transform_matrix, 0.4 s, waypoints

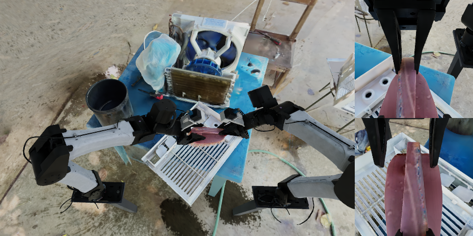R 207 -119 199, -8 82 -57, 100 9 0, 21. L 192 -40 217, 8 -90 -42, -100 -10 1, 52. Camera -133 31 872, 50 2 -86, 3 -100 -1
right matrix: -0.049 0.996 -0.079 0.207 0.568 0.093 0.818 -0.119 0.821 -0.005 -0.570 0.199; gripper: 0.021
left matrix: 0.049 -0.995 0.085 0.192 -0.416 -0.097 -0.904 -0.040 0.908 0.009 -0.419 0.217; gripper: 0.052

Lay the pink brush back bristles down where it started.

right matrix: -0.017 0.999 -0.047 0.215 0.563 0.048 0.825 -0.145 0.826 -0.012 -0.563 0.200; gripper: 0.000
left matrix: 0.003 -0.998 0.070 0.197 -0.502 -0.062 -0.863 0.002 0.865 -0.033 -0.501 0.225
